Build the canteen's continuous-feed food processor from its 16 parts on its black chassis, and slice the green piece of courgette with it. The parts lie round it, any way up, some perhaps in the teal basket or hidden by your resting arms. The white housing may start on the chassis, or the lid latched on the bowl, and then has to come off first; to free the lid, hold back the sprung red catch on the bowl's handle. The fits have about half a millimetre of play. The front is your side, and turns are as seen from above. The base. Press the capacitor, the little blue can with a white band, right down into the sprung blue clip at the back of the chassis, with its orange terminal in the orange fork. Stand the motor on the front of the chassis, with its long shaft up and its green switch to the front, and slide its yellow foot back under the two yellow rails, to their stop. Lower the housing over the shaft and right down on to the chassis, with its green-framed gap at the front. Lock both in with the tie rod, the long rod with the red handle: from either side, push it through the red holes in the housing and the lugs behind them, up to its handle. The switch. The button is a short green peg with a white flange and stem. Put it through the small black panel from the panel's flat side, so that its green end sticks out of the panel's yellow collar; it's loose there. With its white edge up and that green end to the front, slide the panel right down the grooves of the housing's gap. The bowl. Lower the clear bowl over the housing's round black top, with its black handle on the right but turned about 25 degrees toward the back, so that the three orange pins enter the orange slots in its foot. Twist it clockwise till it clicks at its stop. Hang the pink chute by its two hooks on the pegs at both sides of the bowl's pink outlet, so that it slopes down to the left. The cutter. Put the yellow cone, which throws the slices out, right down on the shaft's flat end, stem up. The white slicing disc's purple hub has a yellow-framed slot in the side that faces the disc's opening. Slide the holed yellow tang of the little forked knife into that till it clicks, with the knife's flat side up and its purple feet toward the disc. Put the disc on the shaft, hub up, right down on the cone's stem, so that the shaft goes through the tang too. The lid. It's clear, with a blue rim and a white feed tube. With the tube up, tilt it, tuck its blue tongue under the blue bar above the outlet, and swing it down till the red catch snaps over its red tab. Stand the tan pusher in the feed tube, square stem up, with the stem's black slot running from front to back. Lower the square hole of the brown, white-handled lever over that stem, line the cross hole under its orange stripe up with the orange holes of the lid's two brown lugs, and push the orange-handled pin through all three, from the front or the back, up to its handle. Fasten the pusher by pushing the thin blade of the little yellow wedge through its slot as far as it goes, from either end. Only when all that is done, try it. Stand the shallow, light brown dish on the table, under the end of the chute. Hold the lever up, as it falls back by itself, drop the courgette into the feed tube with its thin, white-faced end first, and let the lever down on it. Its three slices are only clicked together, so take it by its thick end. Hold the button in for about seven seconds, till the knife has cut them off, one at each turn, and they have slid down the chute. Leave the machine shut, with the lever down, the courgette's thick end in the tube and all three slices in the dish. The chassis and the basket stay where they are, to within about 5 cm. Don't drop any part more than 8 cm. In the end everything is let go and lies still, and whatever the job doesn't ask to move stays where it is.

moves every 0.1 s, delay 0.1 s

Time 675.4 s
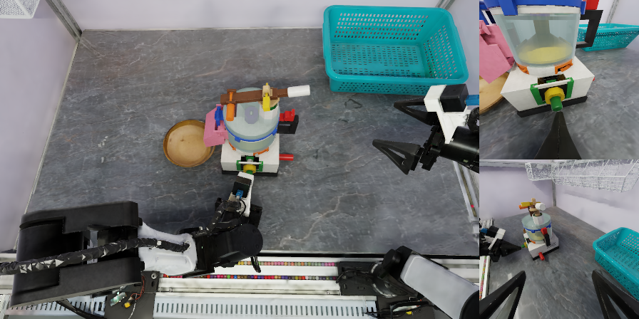C567 R564620321420530552555501583095 L499661306528531591596501471000

hold
L501497500
L501495500
L501495500
L502497501
L502499502
L502500503
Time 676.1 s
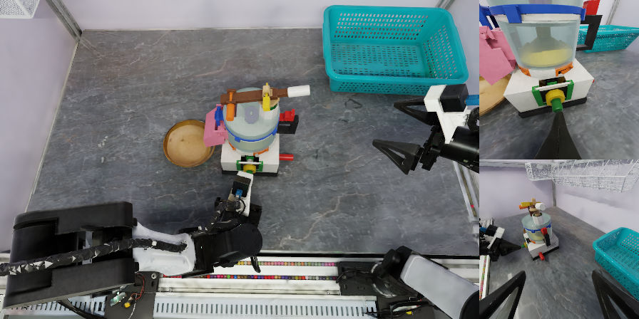C567 R564620321420530552555501583095 L498660306528530591596500471000

L502500504
L503500504
L503500505
L504500506
L505500505
L506500505
L506500505
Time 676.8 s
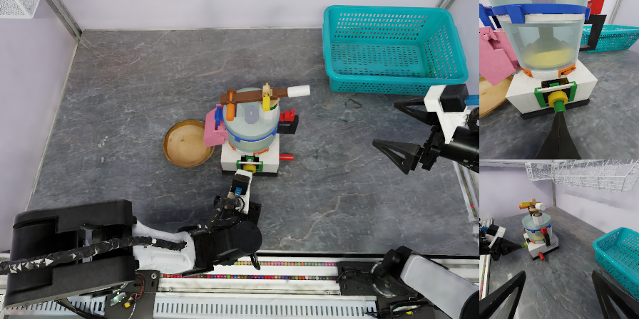C567 R564620321420530552555501583095 L498660307526530592596501472000

L506500504
L506500504
L506500504
L506500504
L505500504
L505500503
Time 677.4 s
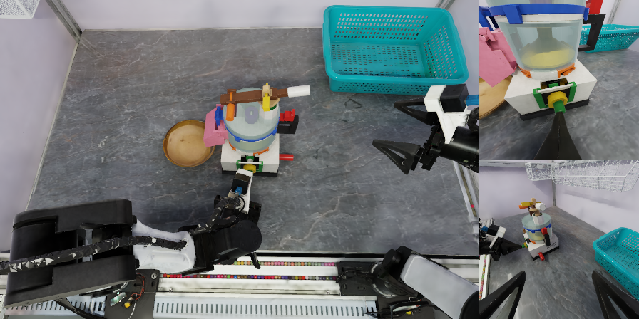C567 R564620321420530552555501583095 L498660307527530591596501471000

L505500503
L505501500
L505501498
L505501498
L505501498
